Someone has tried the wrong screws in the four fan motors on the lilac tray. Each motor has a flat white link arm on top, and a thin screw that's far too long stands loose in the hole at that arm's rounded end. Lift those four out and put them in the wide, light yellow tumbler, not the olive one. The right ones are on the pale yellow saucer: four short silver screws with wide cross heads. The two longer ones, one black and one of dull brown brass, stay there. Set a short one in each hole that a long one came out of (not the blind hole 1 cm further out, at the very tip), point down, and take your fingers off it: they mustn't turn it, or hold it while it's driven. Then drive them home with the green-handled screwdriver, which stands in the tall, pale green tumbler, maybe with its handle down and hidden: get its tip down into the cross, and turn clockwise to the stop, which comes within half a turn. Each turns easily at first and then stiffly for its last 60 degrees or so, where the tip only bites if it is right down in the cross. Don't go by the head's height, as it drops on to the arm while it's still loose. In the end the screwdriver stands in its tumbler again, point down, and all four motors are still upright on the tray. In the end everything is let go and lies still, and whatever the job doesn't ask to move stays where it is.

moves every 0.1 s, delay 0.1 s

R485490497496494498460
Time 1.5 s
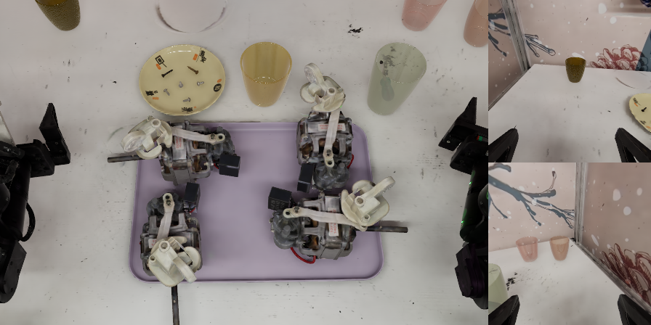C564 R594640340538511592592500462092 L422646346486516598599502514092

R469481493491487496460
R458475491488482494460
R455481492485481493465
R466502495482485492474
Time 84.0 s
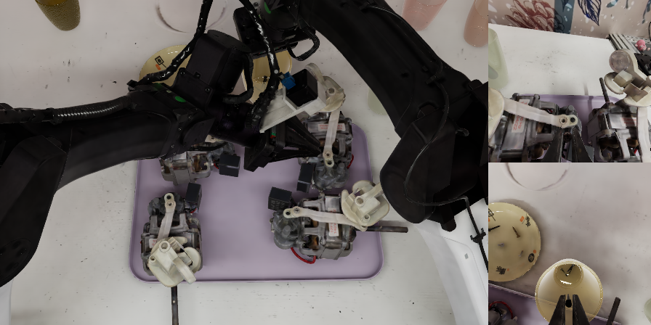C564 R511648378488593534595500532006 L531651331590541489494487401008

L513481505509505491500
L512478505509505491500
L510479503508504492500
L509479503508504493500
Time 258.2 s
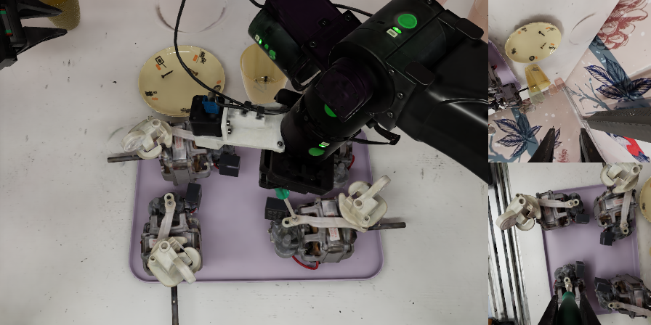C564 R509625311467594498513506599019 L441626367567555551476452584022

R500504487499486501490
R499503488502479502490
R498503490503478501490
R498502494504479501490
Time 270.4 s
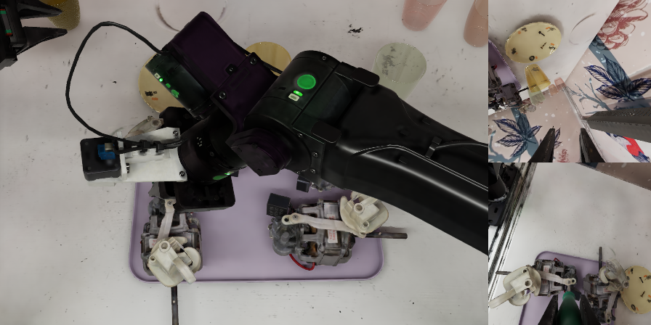C564 R476622307441581504481481596019 L441626367567555551476452584022

R498494501
R500495501
R500496500
R501497500
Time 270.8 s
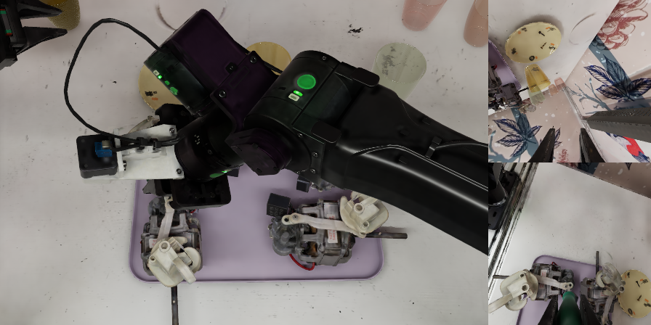C564 R475621307439579504481480596019 L441626367567555551476452584022

R501497500
R501497500
R501497499
R501497499
R501497500
R501497500
R501498500
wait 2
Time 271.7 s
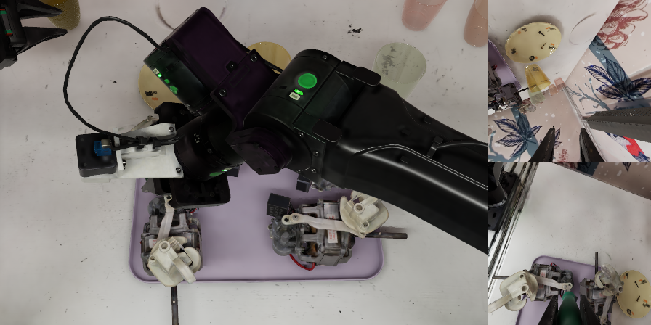C564 R475620307439579505481479596019 L441626367567555551476452584022

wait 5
R501501499
R501502499
R501502499
R502504499
R502506499499501498490
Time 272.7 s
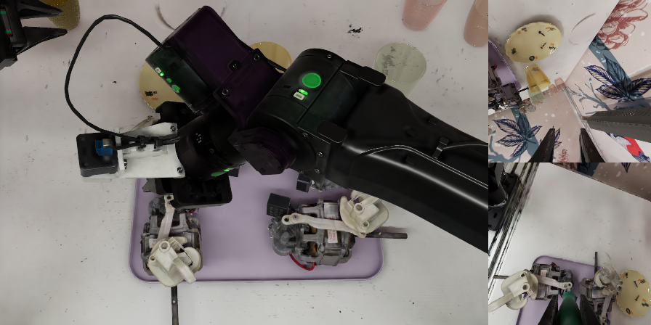C564 R475619307438579505481479596019 L441626367567555551476452584022

R502507499
R502509498
R502509499
R503509499
R503509500
R503509500
R503510500
R503510499
R502508500
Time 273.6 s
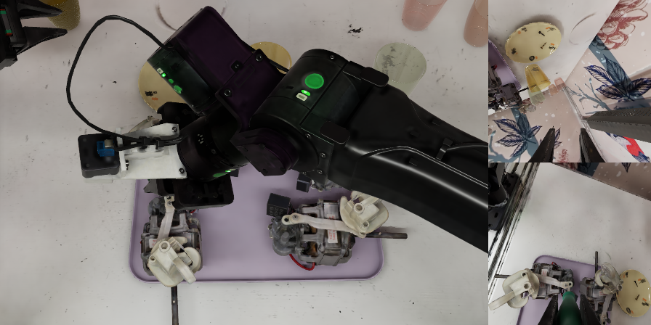C564 R476620307439579504481480596019 L441626367567555551476452584022

R500504501
R500501502
hold
hold
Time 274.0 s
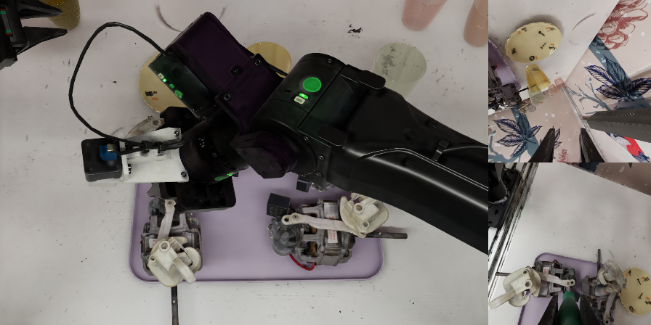C564 R477621307440580504481480596019 L441626367567555551476452584022

hold
hold
hold
hold
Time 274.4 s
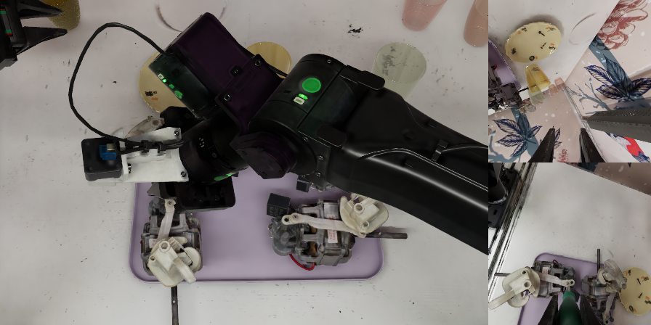C564 R477621307440580505481480596019 L441626367567555551476452584022

hold
R499500499
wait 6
R499500499
hold
R498500499
R498500499
R498500499
R498499499
hold
hold
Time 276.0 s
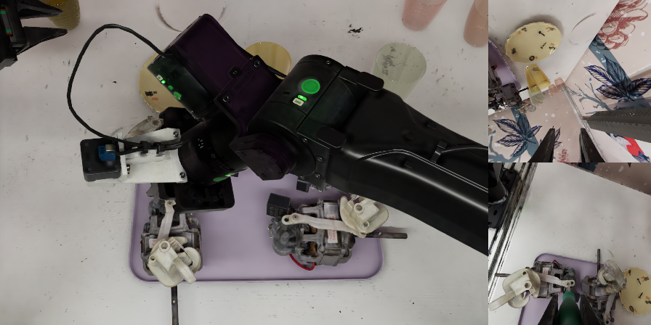C564 R476621307440580505481480596019 L441626367567555551476452584022

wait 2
R499501501500499500490
R499503501499499499490
R498505501
R498508501
R498511501498499498490
R498513501498499497490
R498515502498499497490
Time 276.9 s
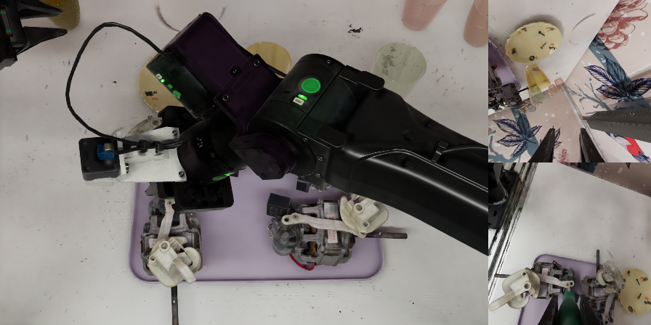C564 R476621307440580505481480596019 L441626367567555551476452584022

R498515502498499497490
R498512501498499497490
R499510501
R499510501
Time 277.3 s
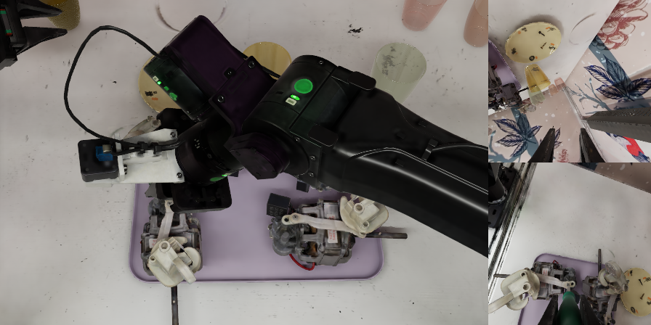C564 R476623307440580504481481596019 L441626367567555551476452584022

R500510500498499498490
R500510500498499498490
R500510500498499498490
R500510500
R500500500500500500490
hold
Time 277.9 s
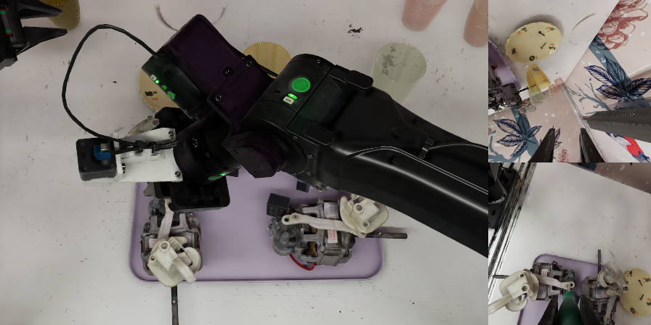C564 R475623307440580504481481596019 L441626367567555551476452584022

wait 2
R501498500
R501496499501500501490
R501495499
R502494499
R502494499
R502495499
R502495498
R502495498
R503496498
R503496498
R503496498
R503496497
R503496497
R502496498
R501497499
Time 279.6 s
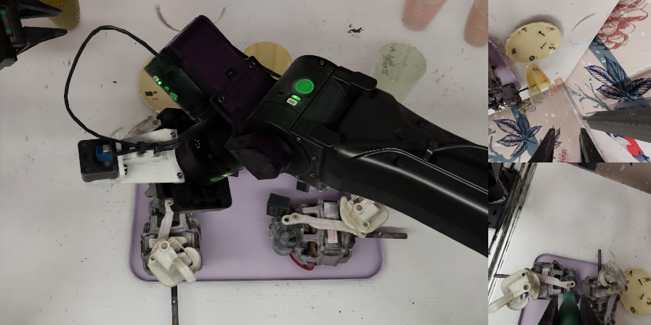C564 R476622307440580504481480596019 L441626367567555551476452584022

hold
hold
hold
hold
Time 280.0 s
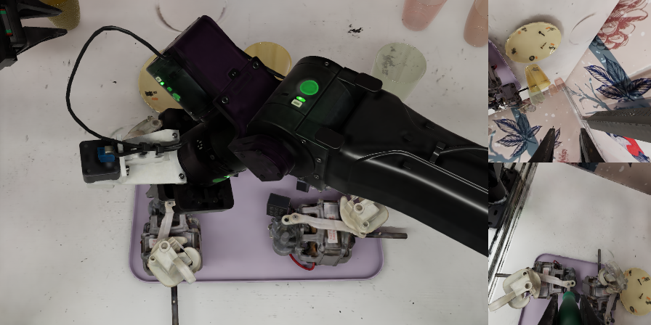C564 R476622306440580505481480596019 L441626367567555551476452584022

hold
R499502501
R499504501499500499490
R499506501
R498507501
R498509501498500498490
R498511502498500497490
R498513502498500497490
R497515502497500496490
R497515502497500496490
R497514502497500497490
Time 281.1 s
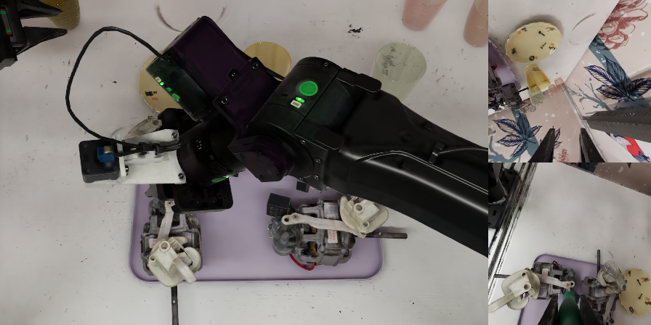C564 R476622307440580505481480596019 L441626367567555551476452584022

R498512502498500497490
R498511501498500497490
R498511501498500497490
R498511502498500497490
R498511501498500497490
R500500500500500500490
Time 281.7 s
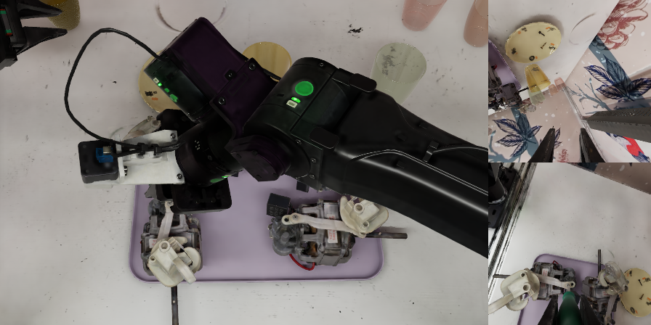C564 R475623307440580505481480596019 L441626367567555551476452584022

R500500500
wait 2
R502504498499501499490
R504508496497502497490
R508514491495501494490
R513519487492500492490
R518524479493492488490
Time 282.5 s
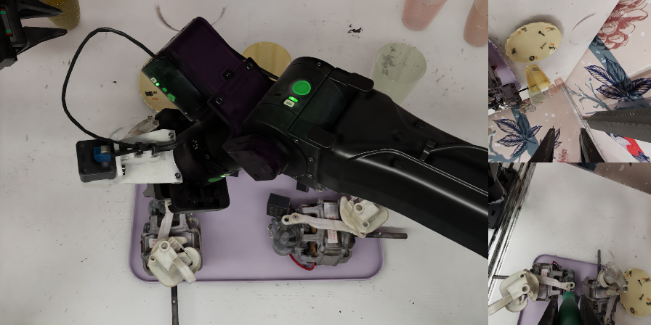C564 R475623307440580505481480596019 L441626367567555551476452584022

R524529471493484485490
R527532467491484483490
R530535466488486482490
R526533473484499483490
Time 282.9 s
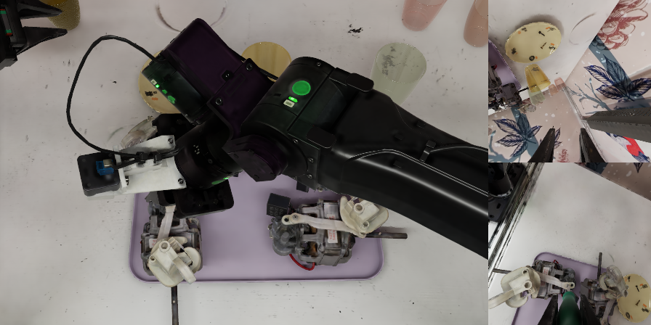C564 R476623305441581502472477593019 L441626367567555551476452584022

R523532480481510485490
R522532484478519485490
R522533488477525486490
R525533493479527485490
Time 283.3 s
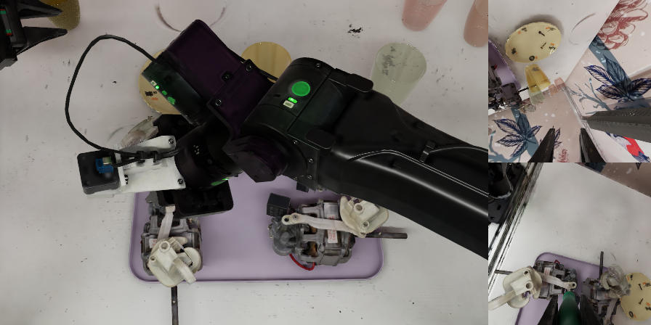C564 R476623306441581503478480595019 L441626367567555551476452584022

R528536495480528484490
R529536487484513483490
R529536479488498483490
R528535473490490483490
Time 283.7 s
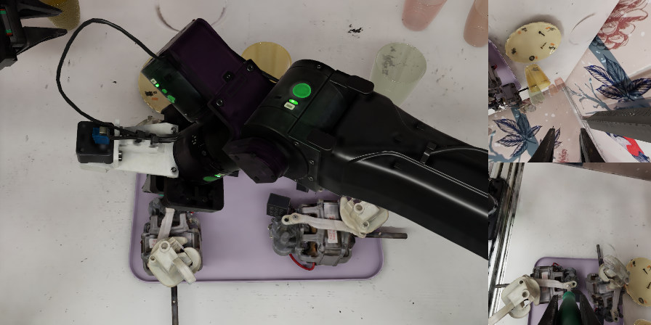C564 R475623308440580508495486599019 L441626367567555551476452584022

R526534470490487484490
R524533469490486485490
R523531467490484486490
R520529468491483487490
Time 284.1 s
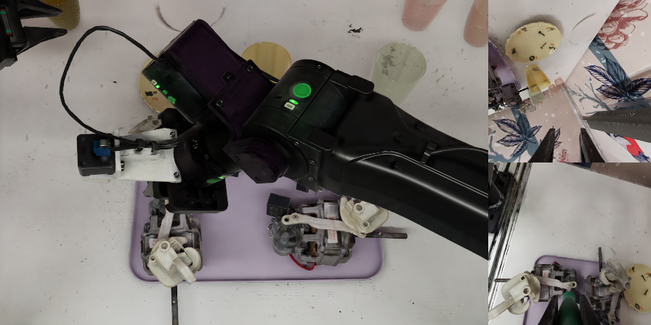C564 R475623307440580505486483597019 L441626367567555551476452584022

R517527468492483489490
R514524470491484490490
R511522472491486491490
R510522477487496491490
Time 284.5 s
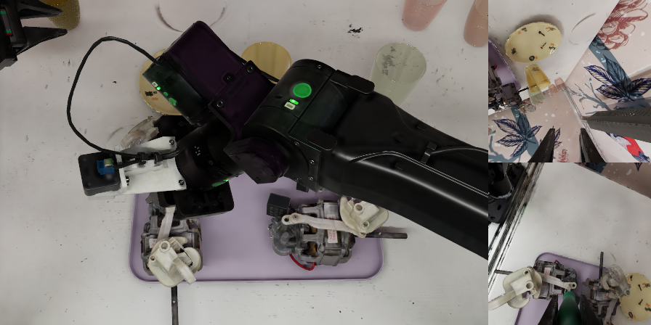C564 R476623305441581502474478594019 L441626367567555551476452584022

R509522481484506491490
R513524483482511490490
R516527484481514488490
R519530484481515487490
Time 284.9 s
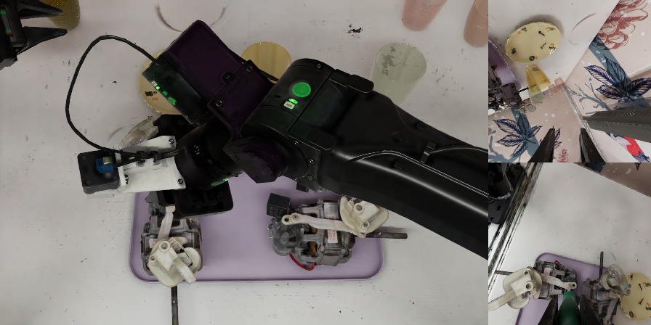C564 R475623306441580503477480595019 L441626367567555551476452584022

R522532484480516485490
R525534486481516485490
R527535487482516484490
R525534479485504485490
